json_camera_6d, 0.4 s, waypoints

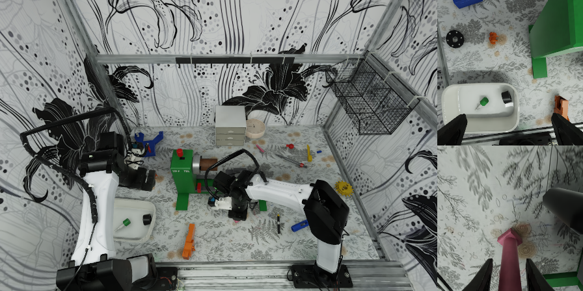R 74 274 845, 0 64 77, 19 -75 63, 40. L -274 124 725, 5 34 94, 99 10 -9, 94. Camera 884, 0 -64 -77
{"right": {"position": [0.074, 0.274, 0.845], "rotation": [-0.982, -0.142, 0.121, 0.187, -0.754, 0.629], "gripper": 0.040}, "left": {"position": [-0.274, 0.124, 0.725], "rotation": [0.122, -0.934, 0.335, 0.991, 0.099, -0.085], "gripper": 0.094}}

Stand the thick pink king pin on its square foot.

{"right": {"position": [0.077, 0.283, 0.855], "rotation": [-0.980, -0.150, 0.131, 0.198, -0.751, 0.630], "gripper": 0.039}, "left": {"position": [-0.274, 0.125, 0.725], "rotation": [0.122, -0.933, 0.338, 0.991, 0.098, -0.086], "gripper": 0.094}}
